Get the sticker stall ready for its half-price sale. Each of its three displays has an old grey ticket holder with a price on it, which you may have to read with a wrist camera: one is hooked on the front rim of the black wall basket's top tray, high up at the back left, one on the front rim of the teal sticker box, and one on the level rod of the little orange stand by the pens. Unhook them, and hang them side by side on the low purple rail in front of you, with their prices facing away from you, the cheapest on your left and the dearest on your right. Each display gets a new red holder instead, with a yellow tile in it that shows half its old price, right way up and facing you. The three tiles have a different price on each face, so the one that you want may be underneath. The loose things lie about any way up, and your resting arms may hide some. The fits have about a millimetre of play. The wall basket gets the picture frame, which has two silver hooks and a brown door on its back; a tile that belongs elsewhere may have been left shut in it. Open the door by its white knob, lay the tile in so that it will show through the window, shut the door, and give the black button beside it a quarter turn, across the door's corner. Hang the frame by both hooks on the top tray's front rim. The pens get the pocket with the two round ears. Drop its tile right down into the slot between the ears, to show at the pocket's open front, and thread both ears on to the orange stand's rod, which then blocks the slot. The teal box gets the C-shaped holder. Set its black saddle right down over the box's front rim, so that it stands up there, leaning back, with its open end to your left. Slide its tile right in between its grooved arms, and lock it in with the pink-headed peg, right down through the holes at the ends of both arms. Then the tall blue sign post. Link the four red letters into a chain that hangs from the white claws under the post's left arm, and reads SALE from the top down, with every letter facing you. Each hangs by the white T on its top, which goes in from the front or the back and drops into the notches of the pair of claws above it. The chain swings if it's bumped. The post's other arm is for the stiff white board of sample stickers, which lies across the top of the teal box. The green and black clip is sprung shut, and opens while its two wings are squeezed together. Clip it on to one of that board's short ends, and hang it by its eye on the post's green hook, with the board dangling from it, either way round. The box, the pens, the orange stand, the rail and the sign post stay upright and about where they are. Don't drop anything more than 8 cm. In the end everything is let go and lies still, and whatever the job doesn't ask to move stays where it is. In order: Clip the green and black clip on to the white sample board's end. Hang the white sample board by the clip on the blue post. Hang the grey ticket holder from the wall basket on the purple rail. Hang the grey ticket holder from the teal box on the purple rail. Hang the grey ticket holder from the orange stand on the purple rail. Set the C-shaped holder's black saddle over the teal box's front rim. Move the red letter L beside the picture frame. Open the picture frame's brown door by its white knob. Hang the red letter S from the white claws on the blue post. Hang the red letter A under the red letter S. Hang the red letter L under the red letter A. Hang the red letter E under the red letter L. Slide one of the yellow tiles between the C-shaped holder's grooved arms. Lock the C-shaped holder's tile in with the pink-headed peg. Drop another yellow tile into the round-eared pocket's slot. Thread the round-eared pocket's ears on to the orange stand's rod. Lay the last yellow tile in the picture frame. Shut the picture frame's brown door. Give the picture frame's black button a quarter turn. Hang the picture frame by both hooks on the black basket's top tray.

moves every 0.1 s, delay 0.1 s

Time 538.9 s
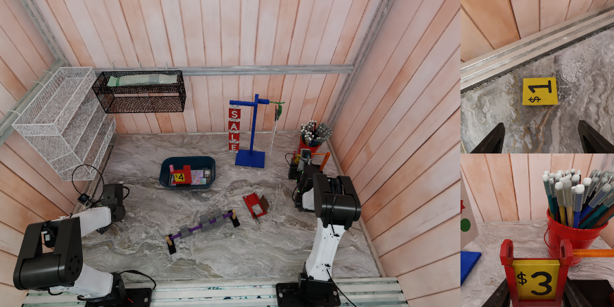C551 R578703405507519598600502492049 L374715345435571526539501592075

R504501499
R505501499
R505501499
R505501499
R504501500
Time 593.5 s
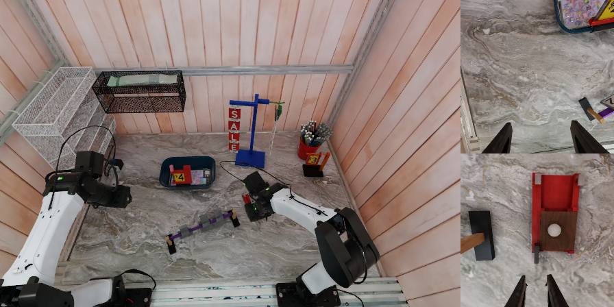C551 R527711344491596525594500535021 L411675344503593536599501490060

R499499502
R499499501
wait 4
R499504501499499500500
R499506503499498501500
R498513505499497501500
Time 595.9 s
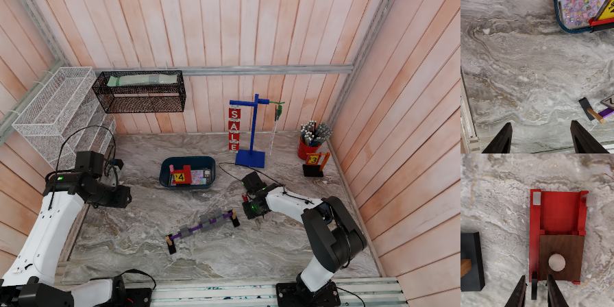C551 R526718350490595528593500536021 L411675344503593536599501490060

R502508494497498500500
R501505496
R500502498
hold
hold
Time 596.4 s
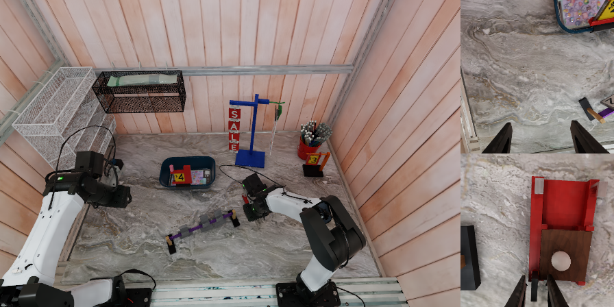C551 R526720348489596525593500538021 L411675344503593536599501490060

hold
hold
R500499500500500500478
R500499500500500500478
R500499500500500500493
R500499500500500500495
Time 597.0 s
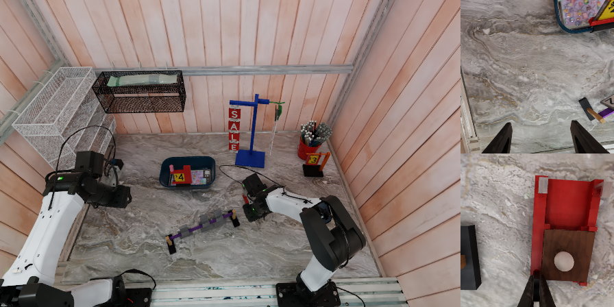C551 R526720348489596525593501538005 L411675344503593536599501490060

R500500500500500500495
R500500500500500500495
R499502499500497500495
R497505497500494500495
R497507497500489500495
R497508497500485500495
R499508497500481500495
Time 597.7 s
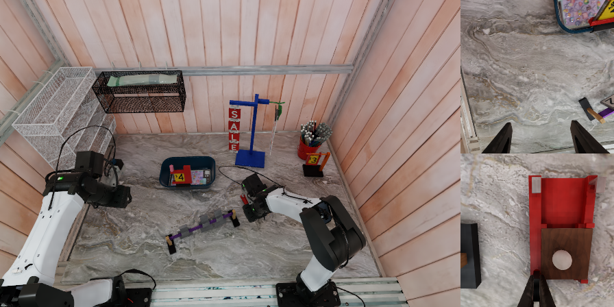C551 R526720349488596525589500545005 L411675344503593536599501490060

R500508497499479500495
R501508496499477499495
R501508496499477499495
R501508496499476499495
R501508495499476499495
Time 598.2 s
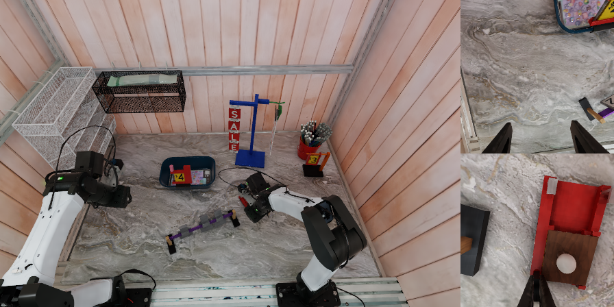C551 R526720349482596522577500564005 L411675344503593536599501490060

R502508495498476498495
R502508495498476498495
R502508495497476498495
R503508495497476498495
R504508494497476497495
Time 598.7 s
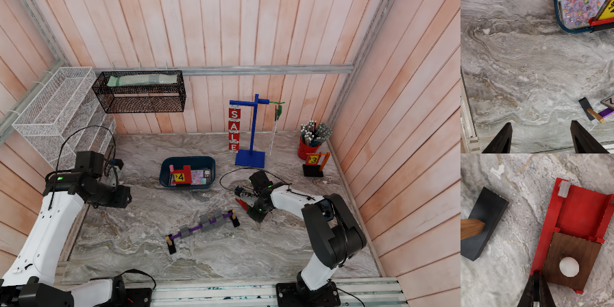C551 R526720349476595518557499582005 L411675344503593536599501490060

R504508494497476497495
R505508494497476497495
R505508494497477497495
R506508494497477497495
R506508493497477496495
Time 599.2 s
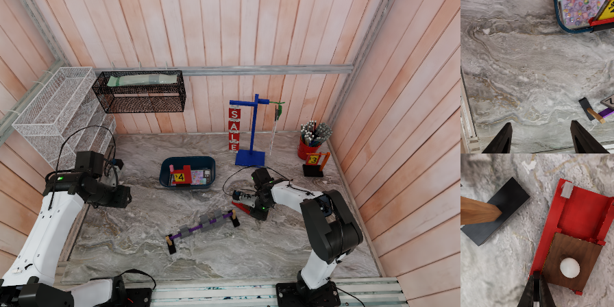C551 R526720350471595511532499595005 L411675344503593536599501490060

R507508493497477496495
R507508494497477496495
R508508494497477496495
R508508494497477496495
R508508494498477496495
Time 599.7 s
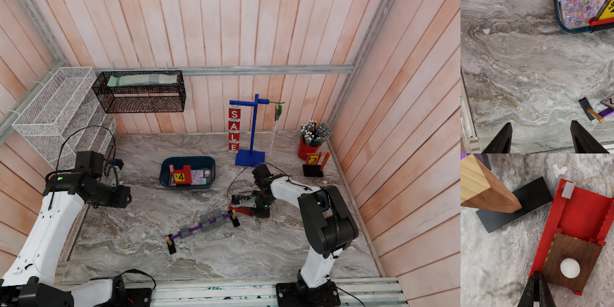C551 R525720350469595503504498600005 L411675344503593536599501490060

R507508494498476496495
R507508493497475496495
R508508493497476496495
R508508493497476496495
R508508493497476496495
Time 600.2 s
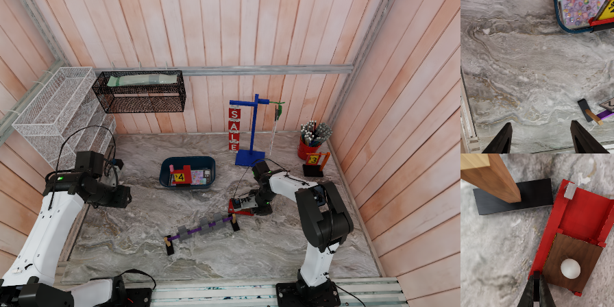C551 R525720351470595497479497598005 L411675344503593536599501490060

R507508494497477495495
R507508495497479495495
R506507497498484496495
R504505498498488496495
R504502498498492496495
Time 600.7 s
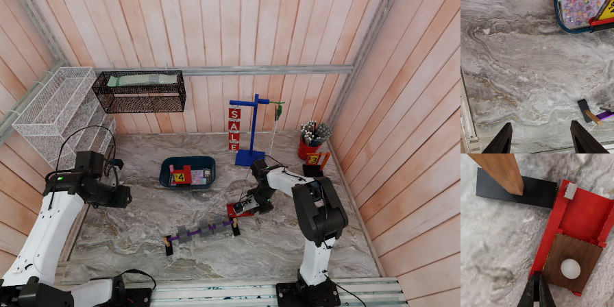C551 R525720351472595490458497590005 L411675344503593536599501490060

R504500498498495496495
R505500498498497497495
R504500497498498497495
R503500496497498498495
R503500496497498498495
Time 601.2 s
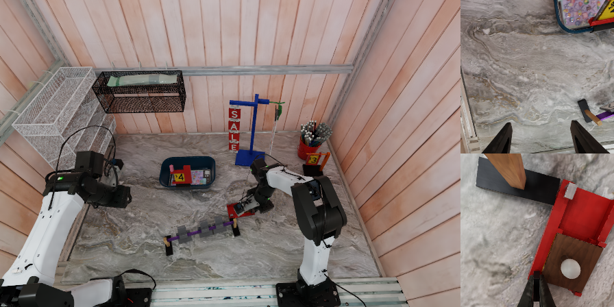C551 R526720352474596490453497588005 L411675344503593536599501490060

R502500496497499498495
R502500495497499498495
R502500495497499498495
R502500495497499499495
R501500496
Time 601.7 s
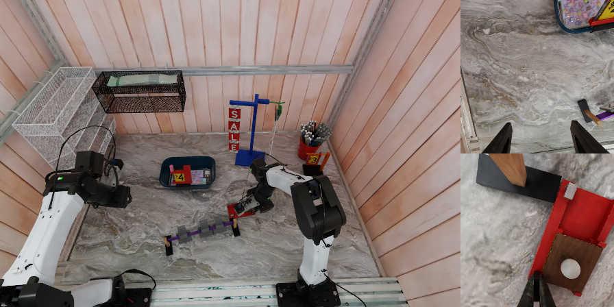C551 R526720352475596489453498588005 L411675344503593536599501490060

R501500496
R500500497
R500500498
hold
hold
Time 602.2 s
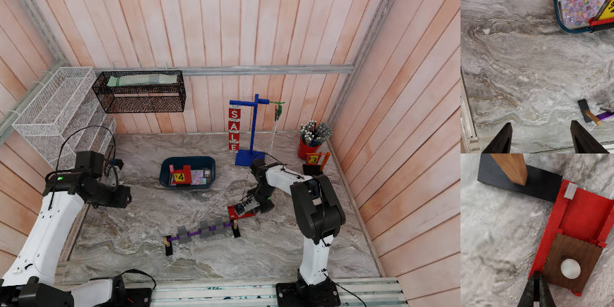C551 R527720351476596487452500588005 L411675344503593536599501490060

hold
R499500500500500500514
R499500500500500500513
R499500500500501500510
R498500504
R499500503
R498500503
R499499504
R499498504
R501496504
R501493504
R502488505
R503483505
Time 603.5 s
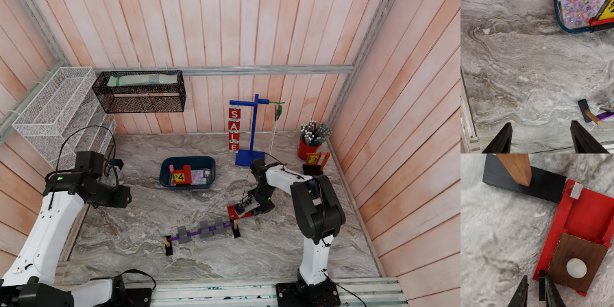C551 R527720351477596486452501588017 L411675344503593536599501490060

R506474504
R508467502
R507471500
R505478498
R504486495
